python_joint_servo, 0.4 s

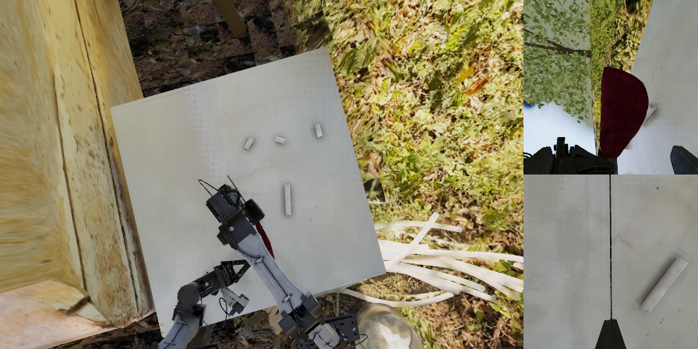R joints 27 130 121 -76 16 -1, 433 -64 113, 20 -21 -96, 42 -86 27, 2. L joints -21 105 23 77 53 86, 283 -24 131, 27 -96 -5, -16 1 -99, 92. Camera 396 -93 1056, 15 -3 -99, -20 -98 0
right.servo_j([0.467, 2.268, 2.107, -1.323, 0.275, -0.014])
right.gripper.move(0.002)
left.servo_j([-0.372, 1.833, 0.400, 1.343, 0.928, 1.496])
left.gripper.move(0.092)

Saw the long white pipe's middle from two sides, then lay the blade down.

right.servo_j([0.466, 2.280, 2.121, -1.329, 0.273, -0.018])
right.gripper.move(0.000)
left.servo_j([-0.372, 1.833, 0.399, 1.343, 0.929, 1.487])
